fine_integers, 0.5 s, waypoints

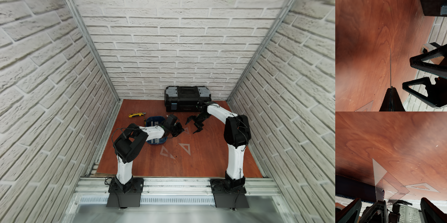R 370 -120 75, -21 52 -83, -78 -60 -18, 83. L 353 -59 72, 30 -72 -63, 27 -57 78, 2. Camera -48 65 799, 63 0 -78, 0 -100 1
37049,-12036,7471,-24253,11201,5904,8300,35255,-5858,7163,22043,4772,1952,162

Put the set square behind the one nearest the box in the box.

36995,-12278,8132,-24312,11147,5914,8366,35461,1919,13171,22476,5814,3476,0
